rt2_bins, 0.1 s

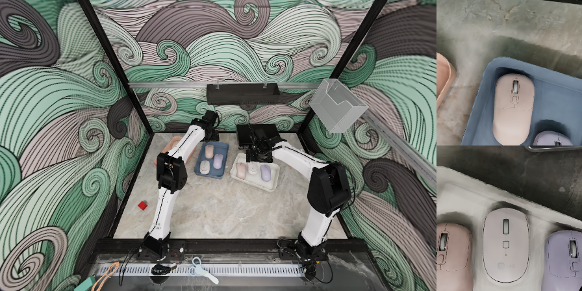R 411 -159 121, 37 -2 -93, -4 -100 1, 92. L 537 128 158, 51 5 -86, 10 -99 1, 96. Camera -60 56 796, 65 0 -76, 0 -100 0

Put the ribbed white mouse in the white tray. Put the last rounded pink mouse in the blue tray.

0 124 127 140 128 122 128 1 122 130 136 128 127 128 0
